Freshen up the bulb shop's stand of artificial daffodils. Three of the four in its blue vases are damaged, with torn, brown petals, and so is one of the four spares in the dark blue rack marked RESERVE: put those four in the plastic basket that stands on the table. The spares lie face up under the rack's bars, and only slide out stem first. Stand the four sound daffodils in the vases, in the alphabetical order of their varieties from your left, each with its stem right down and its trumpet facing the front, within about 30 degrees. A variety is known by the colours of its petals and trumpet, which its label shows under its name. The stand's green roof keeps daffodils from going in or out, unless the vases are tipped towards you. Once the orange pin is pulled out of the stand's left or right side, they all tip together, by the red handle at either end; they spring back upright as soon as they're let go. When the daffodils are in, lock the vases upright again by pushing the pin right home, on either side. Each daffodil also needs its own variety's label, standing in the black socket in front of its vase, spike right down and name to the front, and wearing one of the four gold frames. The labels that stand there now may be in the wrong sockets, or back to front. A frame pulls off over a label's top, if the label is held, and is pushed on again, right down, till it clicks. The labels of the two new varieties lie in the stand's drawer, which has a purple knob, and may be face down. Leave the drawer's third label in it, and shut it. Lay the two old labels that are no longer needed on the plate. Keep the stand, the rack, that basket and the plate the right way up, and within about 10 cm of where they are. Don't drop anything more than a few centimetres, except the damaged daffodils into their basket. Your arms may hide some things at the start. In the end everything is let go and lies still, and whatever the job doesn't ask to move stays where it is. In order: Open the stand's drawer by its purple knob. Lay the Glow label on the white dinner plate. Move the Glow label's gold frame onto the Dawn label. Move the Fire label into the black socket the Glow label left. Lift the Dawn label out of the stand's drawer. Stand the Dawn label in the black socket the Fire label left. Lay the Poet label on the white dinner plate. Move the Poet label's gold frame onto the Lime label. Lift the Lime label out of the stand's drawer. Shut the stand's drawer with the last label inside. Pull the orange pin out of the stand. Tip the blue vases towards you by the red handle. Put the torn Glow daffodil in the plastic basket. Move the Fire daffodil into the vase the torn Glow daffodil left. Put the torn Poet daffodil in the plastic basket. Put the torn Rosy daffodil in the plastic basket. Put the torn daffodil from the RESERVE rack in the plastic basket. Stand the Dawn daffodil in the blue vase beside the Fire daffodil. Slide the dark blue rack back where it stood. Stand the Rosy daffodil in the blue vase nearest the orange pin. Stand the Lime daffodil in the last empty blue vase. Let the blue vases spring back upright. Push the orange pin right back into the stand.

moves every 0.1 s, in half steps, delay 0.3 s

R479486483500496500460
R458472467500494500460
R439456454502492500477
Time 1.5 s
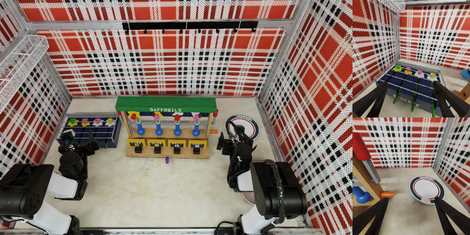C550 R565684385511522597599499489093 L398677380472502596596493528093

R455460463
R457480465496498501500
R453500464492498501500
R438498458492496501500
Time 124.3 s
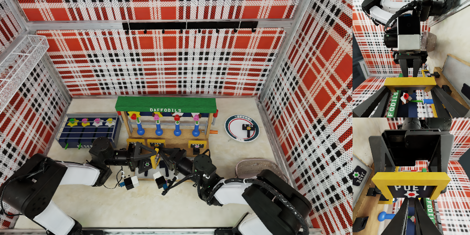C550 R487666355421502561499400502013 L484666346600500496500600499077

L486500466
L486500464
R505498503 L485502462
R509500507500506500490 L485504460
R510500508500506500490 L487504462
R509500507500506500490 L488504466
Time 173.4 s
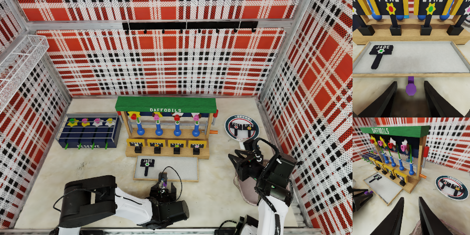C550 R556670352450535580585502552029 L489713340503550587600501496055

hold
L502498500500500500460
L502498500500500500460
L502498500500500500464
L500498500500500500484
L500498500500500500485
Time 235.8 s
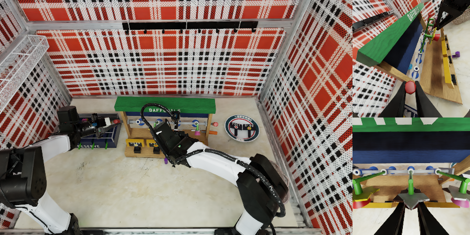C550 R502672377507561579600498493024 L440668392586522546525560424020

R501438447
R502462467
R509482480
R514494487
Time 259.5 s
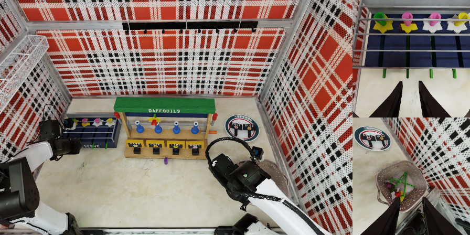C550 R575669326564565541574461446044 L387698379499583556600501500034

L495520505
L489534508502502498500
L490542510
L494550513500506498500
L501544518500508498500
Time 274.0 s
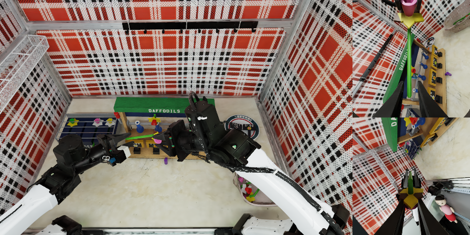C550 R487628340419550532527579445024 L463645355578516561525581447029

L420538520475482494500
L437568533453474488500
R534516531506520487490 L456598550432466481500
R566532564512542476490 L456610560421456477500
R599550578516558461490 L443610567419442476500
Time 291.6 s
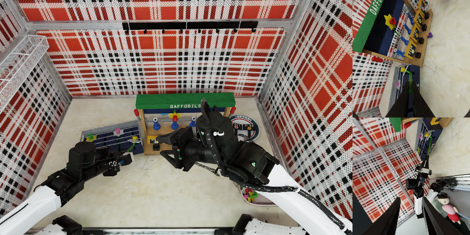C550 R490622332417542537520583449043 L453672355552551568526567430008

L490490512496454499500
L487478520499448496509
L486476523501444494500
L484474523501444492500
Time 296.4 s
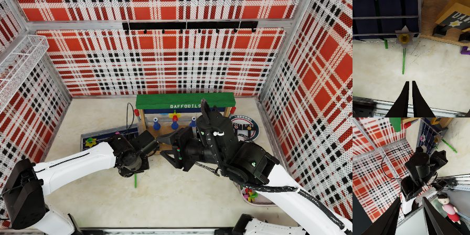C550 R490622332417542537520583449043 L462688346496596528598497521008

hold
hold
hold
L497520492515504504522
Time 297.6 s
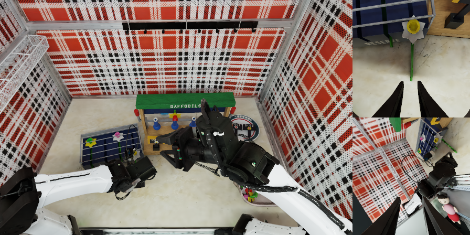C550 R490622332417542537520583449043 L456701341489585551599505513029

L510500508526502496500
L506508499522504498500
L504510497520504499500
L504510497520502499500
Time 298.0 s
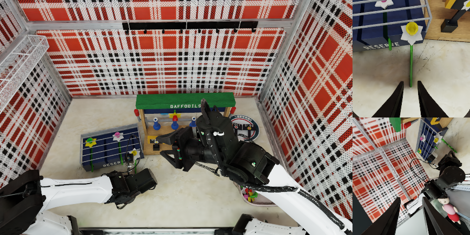C550 R490622332417542537520583449043 L457703342490577563599503512029

L504512497518502499500
L504510497516502499500
L502510498512502500500
L502508498508502501500
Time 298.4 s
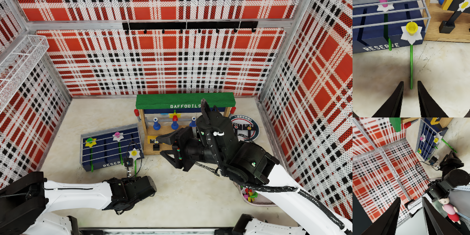C550 R490622332417542537520583449043 L456705341491571570599502511029

L504506497
L504506497
L501508496
L501508496
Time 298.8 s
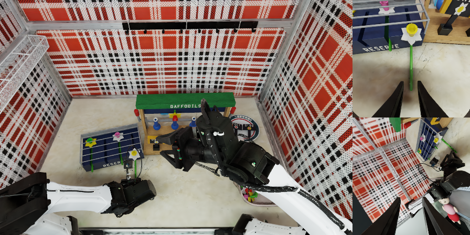C550 R490622332417542537520583449043 L456705341492568573599500511029

L499508496
L500504498
hold
hold
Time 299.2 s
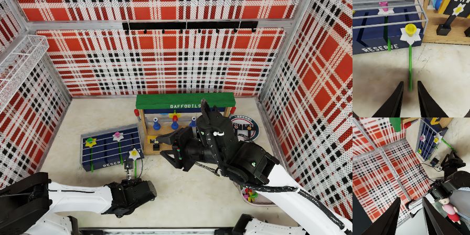C550 R490622332417542537520583449043 L457706341492568573600501510029

hold
L497516509
L495528517
L494532521498498502500
L498526525
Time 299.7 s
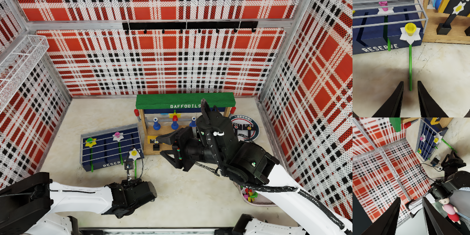C550 R490622332417542537520583449043 L457706341492567574600501510030

L504518524
L505516519
L503514516
L503514516
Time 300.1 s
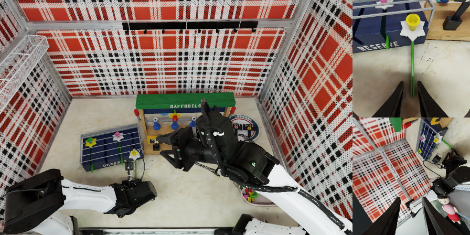C550 R490622332417542537520583449043 L455711343490567574599503511030

L503514518
L503516518
L504514513495504497500
L505510507495504497500
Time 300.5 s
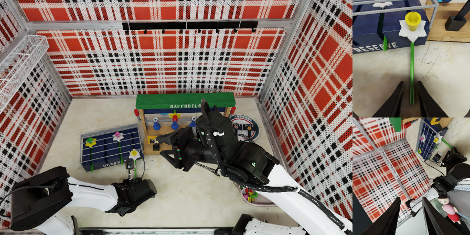C550 R490622332417542537520583449043 L455713346490566574599503511030

L507506503495504497500
L507504503496504499500
L504506501496502499500
L504506501494502499500
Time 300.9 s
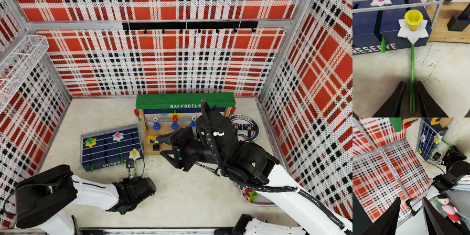C550 R490622332417542537520583449043 L455714347490566575599502511030

L502504502
hold
hold
L504498501
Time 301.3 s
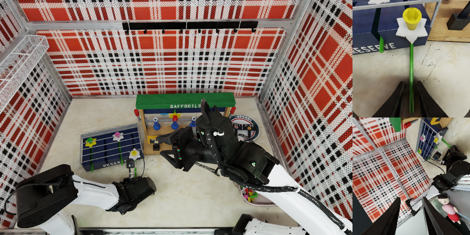C550 R490622332417542537520583449043 L455715347491567573599502510030

L504498501
L504498501
hold
hold
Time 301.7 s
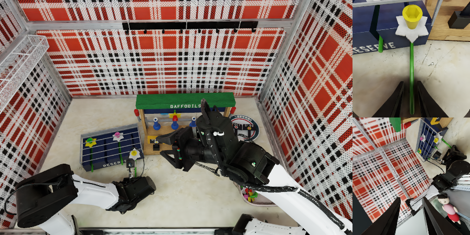C550 R490622332417542537520583449043 L455715347491568573599502510030

hold
hold
hold
L498498500502500500471
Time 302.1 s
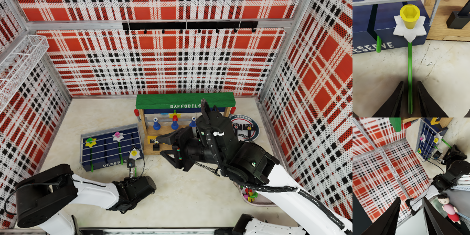C550 R490622332417542537520583449043 L456715347492568573600502510030

L498498500502500500471
L498498500502500500489
L498498500502500500494
L498498500502500500494
L498498500502500500494
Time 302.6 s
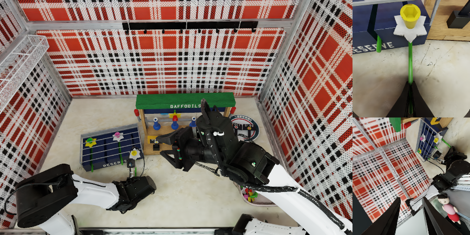C550 R490622332417542537520583449043 L456715347492568573600502510007

L500496490
L502492479
L502488467
L501484459
L499484462
L495486468
L492488475
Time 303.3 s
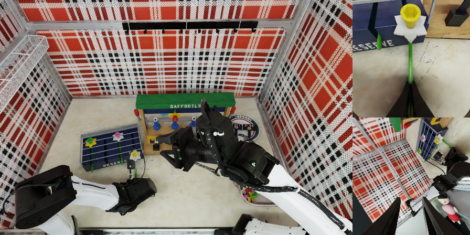C550 R490622332417542537520583449043 L457714344493568573600502508007

L494486479
L499484480
L501484480
L501482482
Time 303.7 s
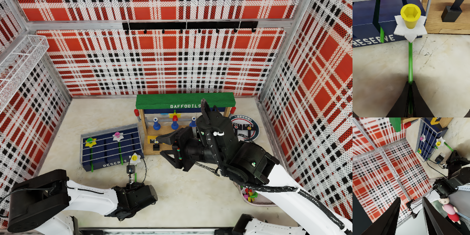C550 R490622332417542537520583449043 L457714339492569572600502509007

L502482487
L503484493
L502486498
L502486500
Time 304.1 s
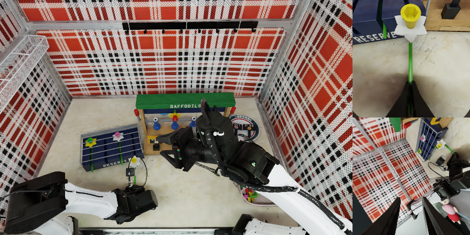C550 R490622332417542537520583449043 L457713336492569572600502509007

L504486499
L504486499
L504490501
L502494502
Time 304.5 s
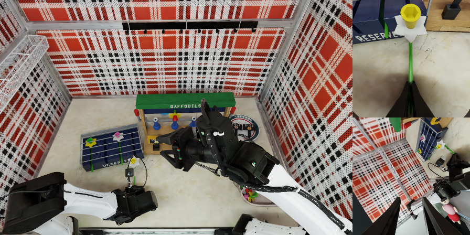C550 R490622332417542537520583449043 L456713336491569572599502510007

hold
hold
hold
hold
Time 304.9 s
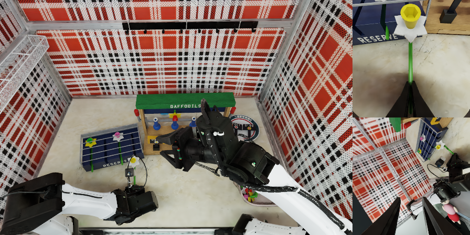C550 R490622332417542537520583449043 L457711336491568573599501510007

L529462513505506483494
L557424527510512464494
L576386538513524455494
L584372542513534455494
L575372544515548471494
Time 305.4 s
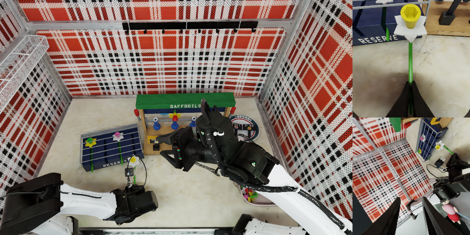C550 R490622332417542537520583449043 L459707337496566575600496509007

L570372541520560484494
L559372536531572501494
L555366535540578509494
L546372529550580520494
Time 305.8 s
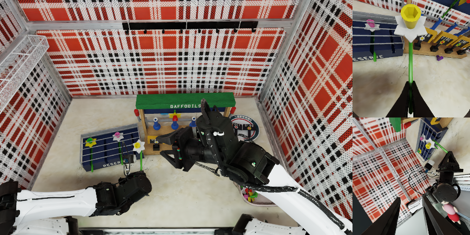C550 R490622332417542537520583449043 L468686344521557579597476492007

L541376523557580527494
L537386514562576532494
L532390511565572533494
L527398505569568535494
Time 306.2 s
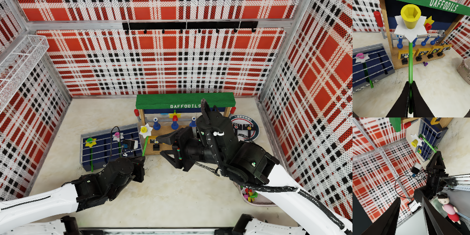C550 R490622332417542537520583449043 L470669350541545579591487460007

L523400504573566536494
L518406499576562538494
L518410497580560539494
L515414493580558541494
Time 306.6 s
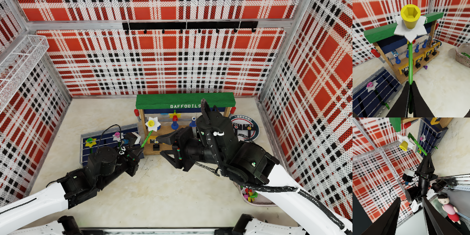C550 R490622332417542537520583449043 L469658353555535576576518437007

L513420494582556541494
L511424492582556541494
L510428490582554541494
L516436487566544527494
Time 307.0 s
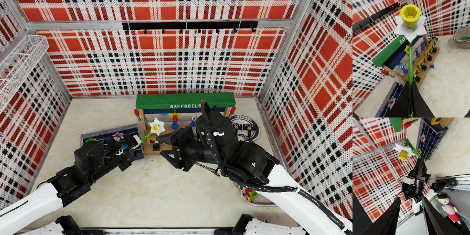C550 R490622332417542537520583449043 L468651355564528572552553433007

L522444484547534512494
L522452484531526503494
L517454491524518496494
L513456494519514493494
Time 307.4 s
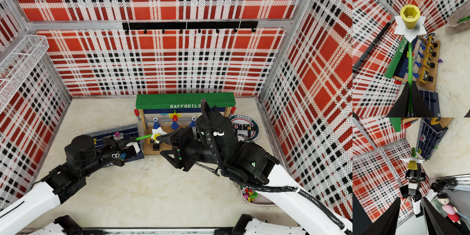C550 R490622332417542537520583449043 L467647355571524566528577442007

L511458496517512491494
L510462496515510491494
L508470497511508492494
L506482497505504495494
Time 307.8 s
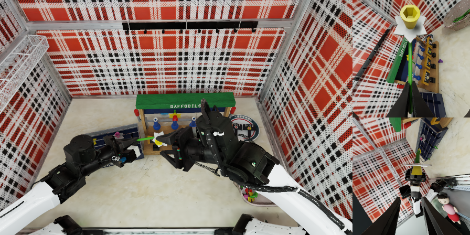C550 R490622332417542537520583449043 L468646354574521564524580445007

L502492500
hold
hold
L500506500
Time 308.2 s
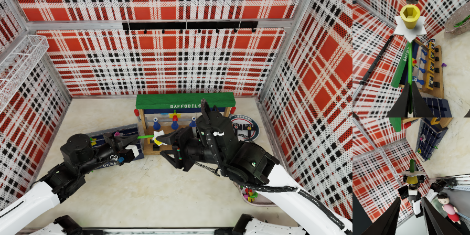C550 R490622332417542537520583449043 L469641354577515562525582448007

L500506500
L498506500
L498506500
L498506500
L500504500
L498506500
L498504500
L498504500
L500506500
L500504500
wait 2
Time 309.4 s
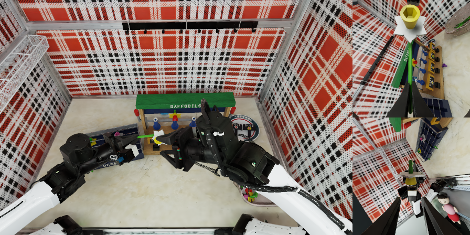C550 R490622332417542537520583449043 L469641354577515562525582448007

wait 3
R503510516
R505516530502500500500
R505522538
R499520527
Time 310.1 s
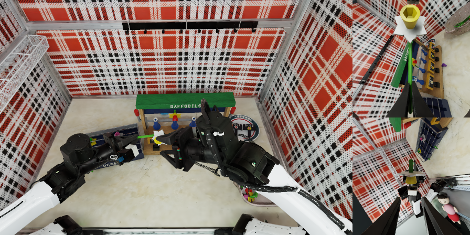C550 R491622332417542537520583449043 L469642354577516562525582448007

R487516519504494501500
R482514515504494501500
R483514517504496501500
R486510515
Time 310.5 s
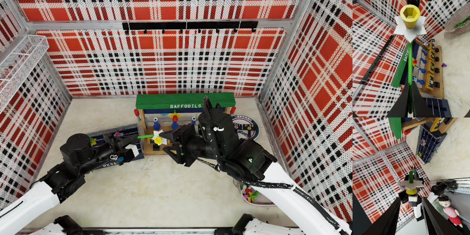C550 R492625337418542538519583448043 L469642354577516562525582448007

R486508511
R483508509
R481512509
R479514510
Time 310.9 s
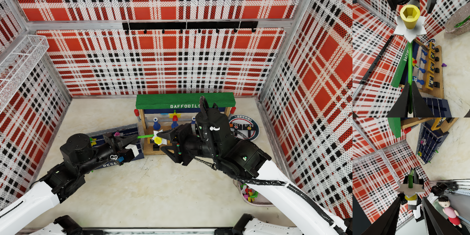C550 R490626338417542537519584449043 L469642354577516562525582448007

R483512505
R489508504
R493508505
R495508505
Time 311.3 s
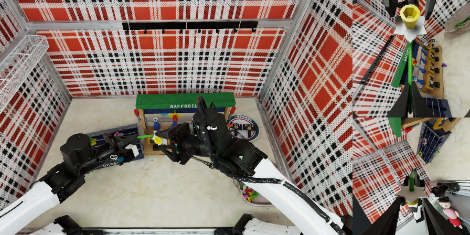C550 R488627339417541537519584450043 L469642354577516562525582448007

R495508505
R494508503
R494508503
R496506503
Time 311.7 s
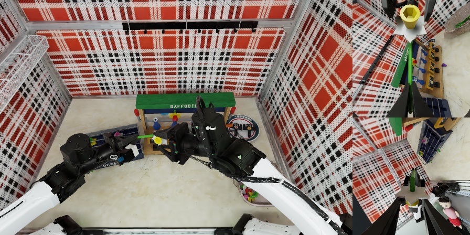C550 R488627339416541537519585450043 L469642354577516562525582448007

hold
hold
hold
hold
